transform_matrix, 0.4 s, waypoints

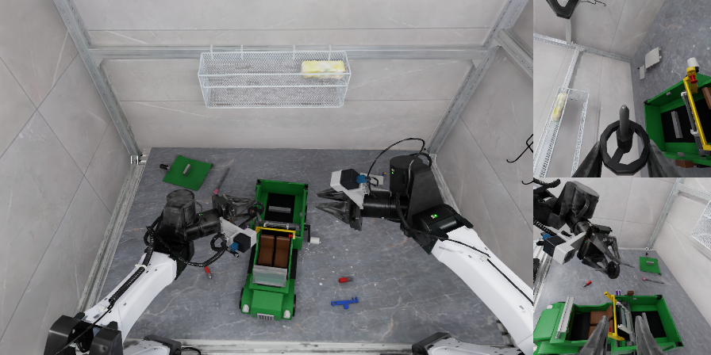R 283 -54 334, 29 91 -29, 95 -24 20, 26. L 314 105 253, 47 -86 -20, -35 3 -94, 41. Camera -111 65 899, 63 0 -78, 0 -100 0
right matrix: -0.111 0.952 0.287 0.283 0.330 -0.237 0.914 -0.054 0.938 0.196 -0.288 0.334; gripper: 0.026
left matrix: -0.812 -0.351 0.466 0.314 -0.508 0.030 -0.861 0.105 0.288 -0.936 -0.203 0.253; gripper: 0.041

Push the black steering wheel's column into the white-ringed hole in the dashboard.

right gripper: 0.025
left matrix: -0.976 -0.015 0.219 0.304 -0.219 -0.013 -0.976 0.051 0.018 -1.000 0.010 0.301; gripper: 0.000
